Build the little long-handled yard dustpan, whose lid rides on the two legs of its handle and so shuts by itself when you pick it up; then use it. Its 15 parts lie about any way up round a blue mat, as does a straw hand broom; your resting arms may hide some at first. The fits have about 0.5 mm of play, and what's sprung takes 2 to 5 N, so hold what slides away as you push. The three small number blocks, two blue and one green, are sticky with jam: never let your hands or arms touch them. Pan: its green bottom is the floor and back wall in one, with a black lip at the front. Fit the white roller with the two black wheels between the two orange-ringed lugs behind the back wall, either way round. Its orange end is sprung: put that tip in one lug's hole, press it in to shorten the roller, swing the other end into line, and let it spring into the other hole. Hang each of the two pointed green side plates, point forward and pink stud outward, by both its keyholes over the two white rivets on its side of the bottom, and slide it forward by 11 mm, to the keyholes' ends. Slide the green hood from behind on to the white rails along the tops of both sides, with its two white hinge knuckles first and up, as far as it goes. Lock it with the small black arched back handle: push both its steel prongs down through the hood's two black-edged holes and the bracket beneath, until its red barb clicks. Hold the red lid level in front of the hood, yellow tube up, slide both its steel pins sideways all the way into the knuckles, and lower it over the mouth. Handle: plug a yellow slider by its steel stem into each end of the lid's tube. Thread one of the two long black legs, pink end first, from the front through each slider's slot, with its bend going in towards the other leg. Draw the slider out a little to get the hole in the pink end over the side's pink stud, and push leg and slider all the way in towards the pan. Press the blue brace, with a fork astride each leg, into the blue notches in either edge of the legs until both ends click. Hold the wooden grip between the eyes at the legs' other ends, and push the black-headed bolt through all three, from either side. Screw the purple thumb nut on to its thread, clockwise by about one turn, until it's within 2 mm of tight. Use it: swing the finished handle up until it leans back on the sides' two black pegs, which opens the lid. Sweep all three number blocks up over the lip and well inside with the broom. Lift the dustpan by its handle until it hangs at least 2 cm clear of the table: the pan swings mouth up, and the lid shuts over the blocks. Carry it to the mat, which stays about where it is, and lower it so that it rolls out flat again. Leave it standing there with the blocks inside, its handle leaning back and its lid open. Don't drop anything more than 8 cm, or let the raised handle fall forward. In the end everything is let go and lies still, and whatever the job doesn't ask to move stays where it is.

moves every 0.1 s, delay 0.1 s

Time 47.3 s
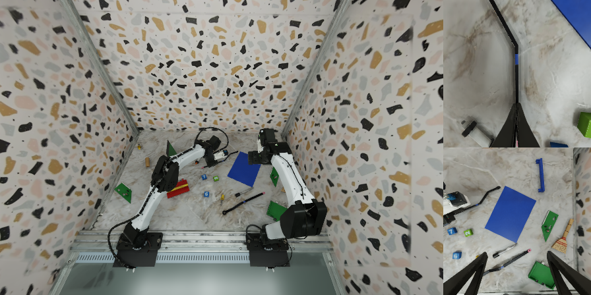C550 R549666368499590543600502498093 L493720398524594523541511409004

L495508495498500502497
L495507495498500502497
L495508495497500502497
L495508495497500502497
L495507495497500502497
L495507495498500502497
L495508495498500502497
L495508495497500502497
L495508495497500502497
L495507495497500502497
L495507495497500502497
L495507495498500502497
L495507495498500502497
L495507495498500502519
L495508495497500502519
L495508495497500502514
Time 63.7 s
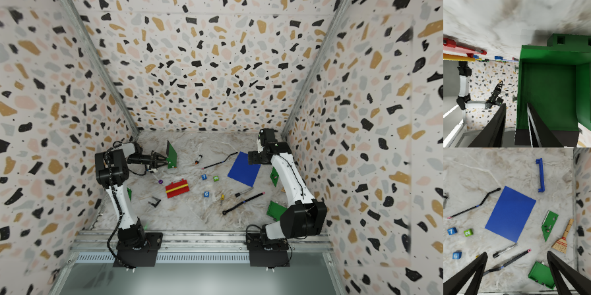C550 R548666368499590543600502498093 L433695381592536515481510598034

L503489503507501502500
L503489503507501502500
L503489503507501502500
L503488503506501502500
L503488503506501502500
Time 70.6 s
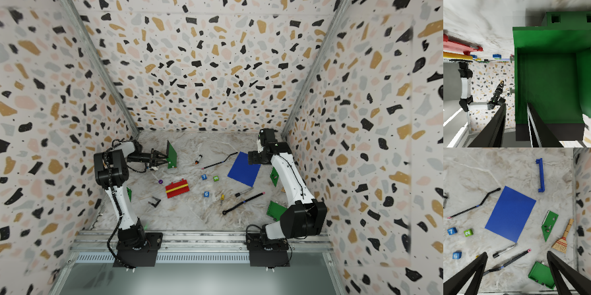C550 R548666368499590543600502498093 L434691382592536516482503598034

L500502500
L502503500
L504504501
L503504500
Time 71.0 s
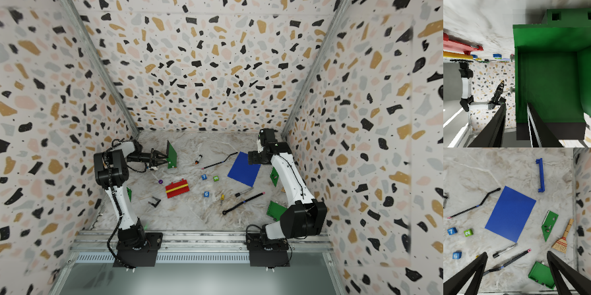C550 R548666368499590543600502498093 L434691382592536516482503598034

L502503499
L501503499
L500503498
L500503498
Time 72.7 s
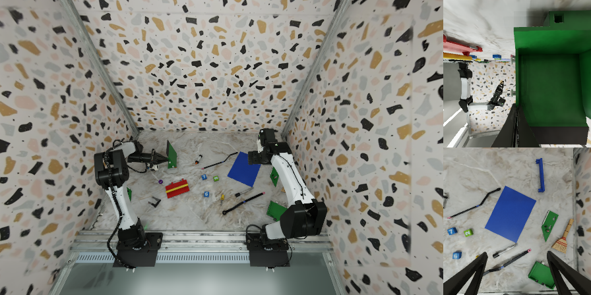C550 R548666368499590543600502498093 L434692382592536516482503598004

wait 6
L500493500
L500487500
L500480499
L500474500
L499469502
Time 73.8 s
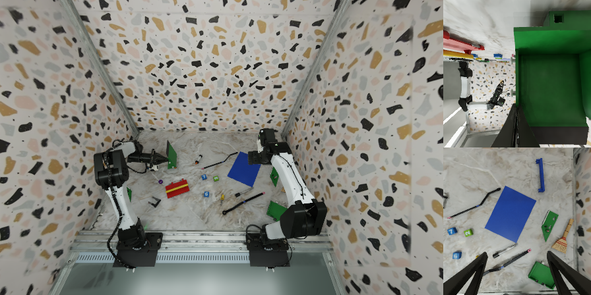C550 R548666368499590543600502498093 L435691381592537515482506598004

L499465504504500500497
L499464504504500500497
L500465503504500499497
L500474503507502501497
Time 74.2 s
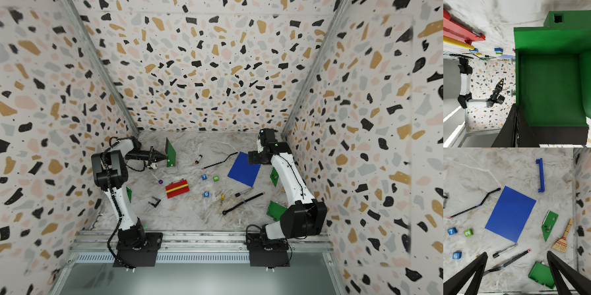C550 R548666368499590543600502498093 L434685381592537515482507598004

L500484502509503503497
L500491502512504505497
L500494501515505506497
L501495501517506507497
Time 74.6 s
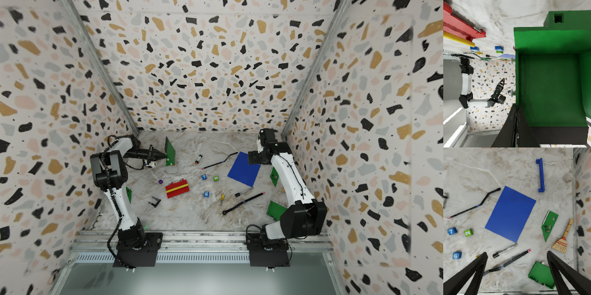C550 R548666368499590543600502498093 L434683381591539514483504598004

L501497502518507507497
L501500501518507507497
L501502501518507507497
L501503501519508508497
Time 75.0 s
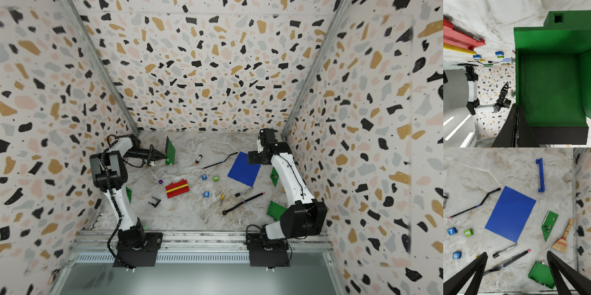C550 R548666368499590543600502498093 L434684380589543514488494599004

L501502502520508508497
L501501503521509509497
L500502503521509509497
L499503504522509509497
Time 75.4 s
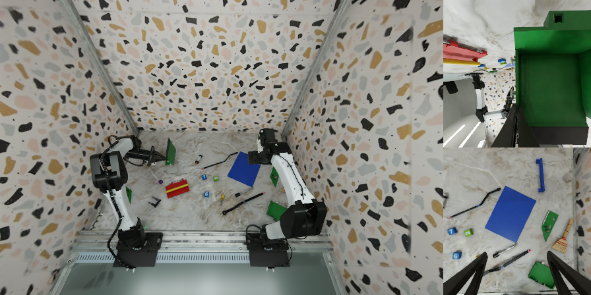C550 R548666368499590543600502498093 L434688379587547513495482598004

L499503504522510510497
L499504504523510510497
L499503505524511510497
L498504505524511510497
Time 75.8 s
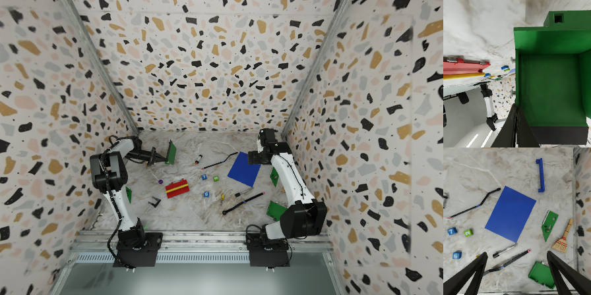C550 R548666368499590543600502498093 L433691378584552513503471596004

L498503506524512511497
L498504506524512511497
L498503507524512511497
L497503508524512511497
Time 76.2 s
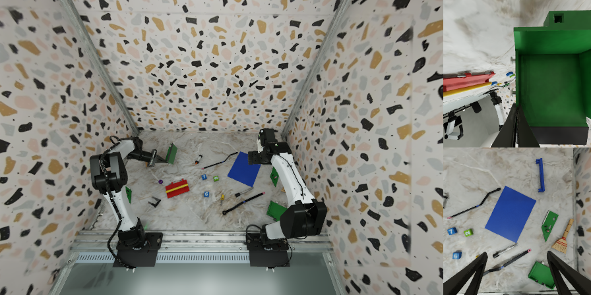C550 R548666368499590543600502498093 L432695377581558513516457589004

L496503509525513511497
L496503510525513512497
L496503510525513512497
L496503510525513512497
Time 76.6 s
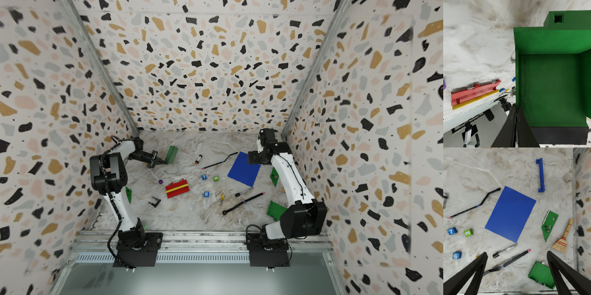C550 R548666368499590543600502498093 L431699377577563514529447580004

L495502511525513512497
L495502512524513512497
L495501513524514512497
L495501514524514512497
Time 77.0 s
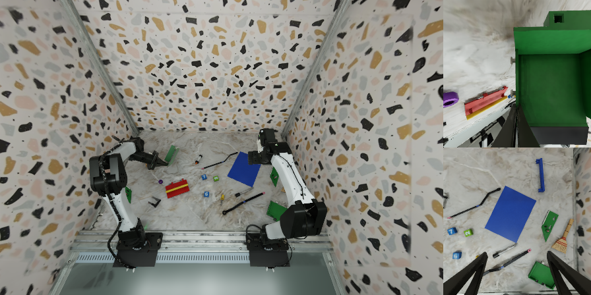C550 R548666368499590543600502498093 L429703377572568516541440569004

L494501513524514512497
L494501513524514512497
L494501514524514513497
L494500516524515513497
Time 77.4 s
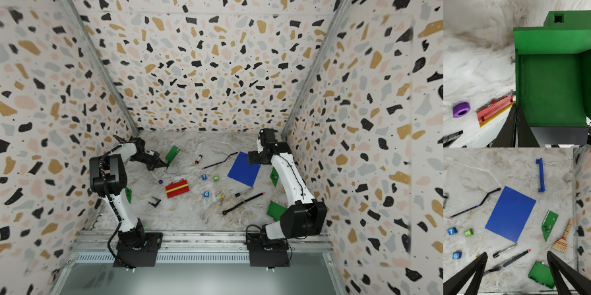C550 R548666368499590543600502498093 L428706377568571517552437557004

L494500517524515513497
L493499517524515513497
L492499517524515513497
L492498517524515514497
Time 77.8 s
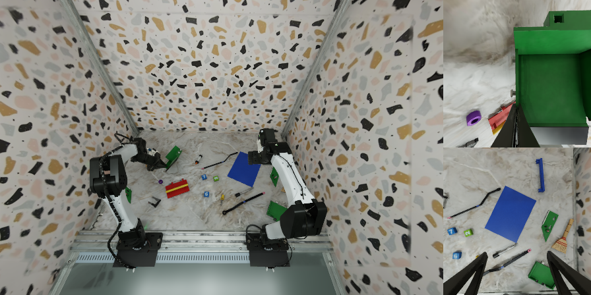C550 R548666368499590543600502498093 L425709378563576519565436541004

L492498519524515514497
L492498519524515514497
L492497520524515514497
L493495519520511511497
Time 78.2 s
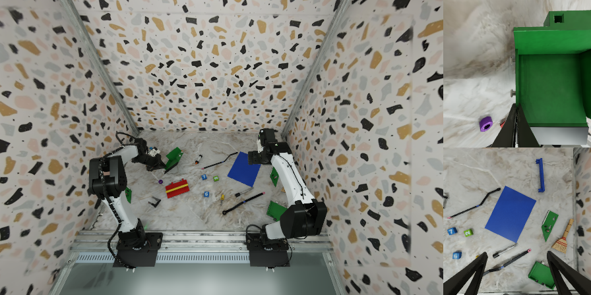C550 R548666368499590543600502498093 L423712379557579522575439525004

L495492519517508508497
L496490519514506505497
L497490518513505504497
L498490517512504503497
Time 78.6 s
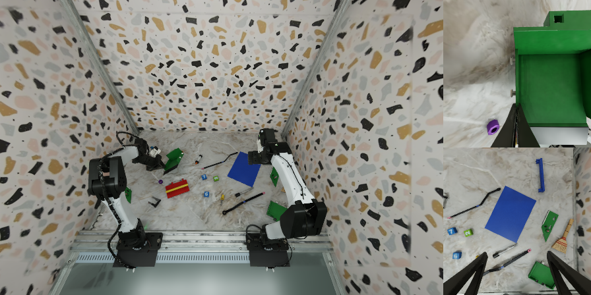C550 R548666368499590543600502498093 L422713380555581523579441517004

L498490517512504503497
L498490517511503503497
L498490517511503503497
L498490517511503503497
L498490517511503503497
L498490517511503503497
L498490517511503503497
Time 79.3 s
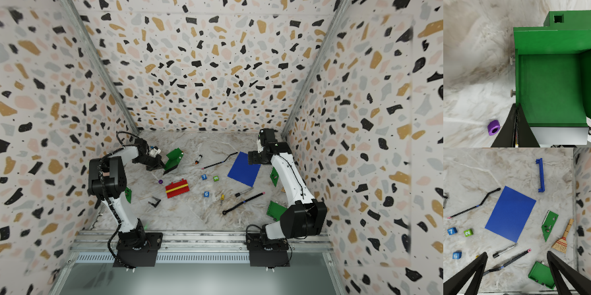C550 R548666368499590543600502498093 L422713380554581524580442516004

L498491515510503502497
L499492512508502502497
L499494509505501501497
L499495506503501501497
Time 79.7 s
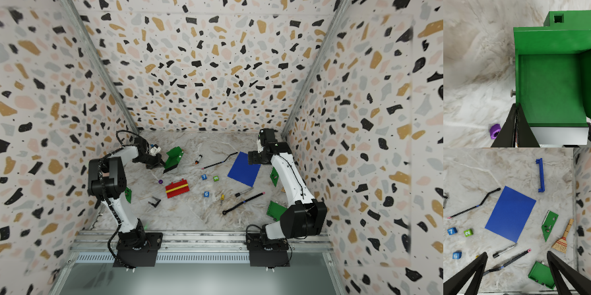C550 R548666368499590543600502498093 L421711383553580528581442510004

L499496505
L499496505
L499496505
L499496505
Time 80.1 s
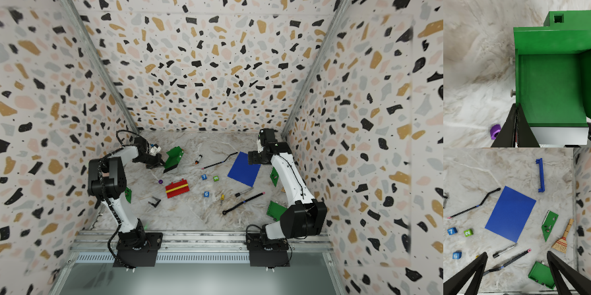C550 R548666368499590543600502498093 L421711383553580528581442509004

L500496505
L500496505
L500497504
L500498503
L499498503
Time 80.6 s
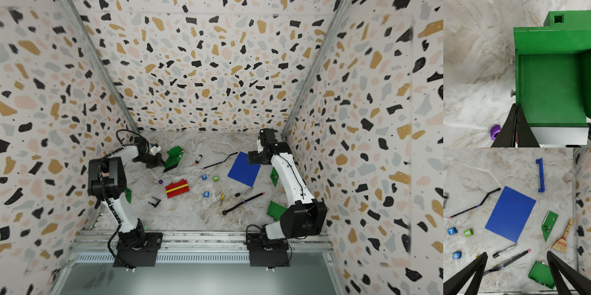C550 R548666368499590543600502498093 L421711384553580529581443509004

L499498502
L499499502
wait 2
L498502502504503503497
L496503503507506506497
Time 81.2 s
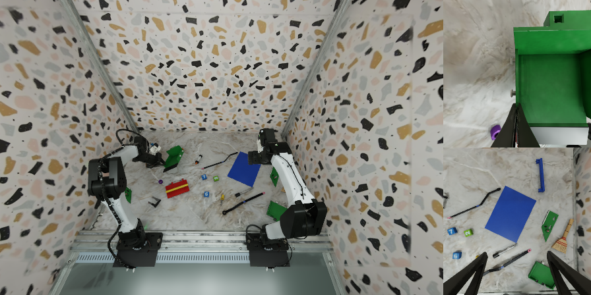C550 R548666368499590543600502498093 L421710385553580529582443508004

L495505504510508509497
L494506503511510511497
L494508501511511512497
L493510501510511513497
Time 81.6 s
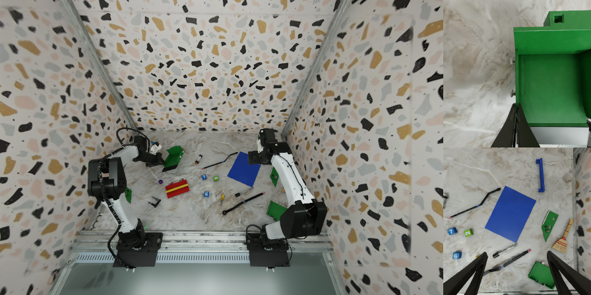C550 R548666368499590543600502498093 L420710387550580532585448498004

L493510501510511513497
L493510501510510513497
L492509501511510513497
L492508502511510514497
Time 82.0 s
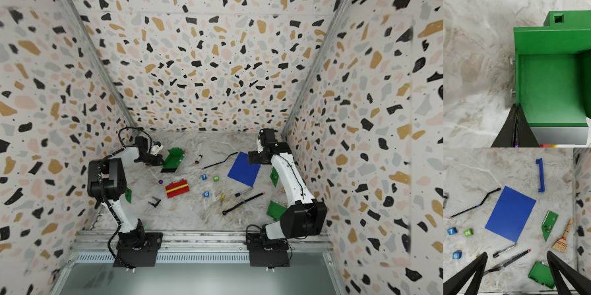C550 R548666368499590543600502498093 L417712388544583535590460482004

L491507504511510514497
L491507505511510514497
L491507504511510514497
L490506504510510514497
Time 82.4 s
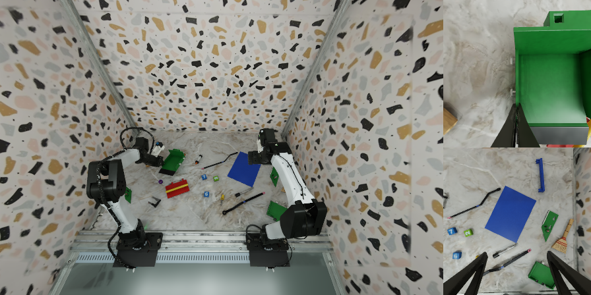C550 R548666368499590543600502498093 L415713390538584539591474468004

L491505504509509514497
L492504504509508513497
L493504503508506511497
L493504502506505509497
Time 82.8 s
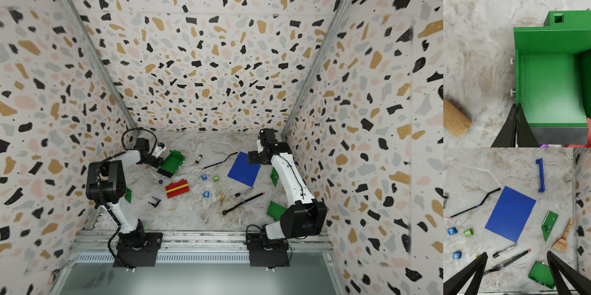C550 R548666368499590543600502498093 L413713391532585543590488457004

L494504502505502506497
L495504502503501504497
L497504500502499502497
L497503500
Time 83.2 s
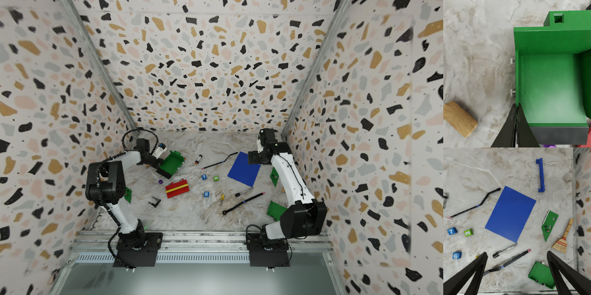C550 R548666368499590543600502498093 L412713392530585544588494453004

L497503500
L497503500
L497503500
L497503500
L497503500
L497503500
L498503500
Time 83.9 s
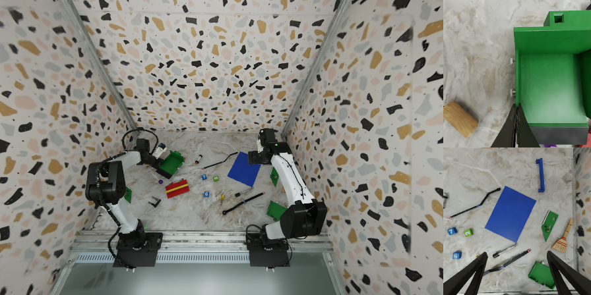C550 R548666368499590543600502498093 L412714392529584545588495453004

L498502500
hold
hold
hold
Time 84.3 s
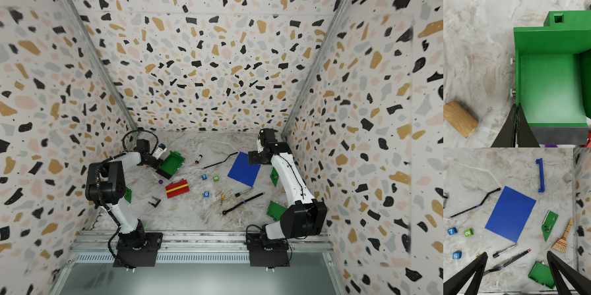C550 R548666368499590543600502498093 L411714392528584545588496453004

hold
hold
L500505500
L499509501
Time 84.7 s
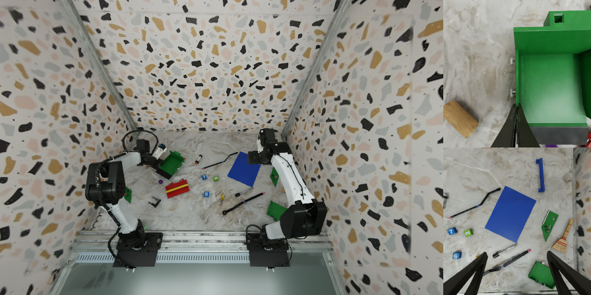C550 R548666368499590543600502498093 L411714392528584546588496453004

L499512501
L500513501500500500497
L500515501
L500517501
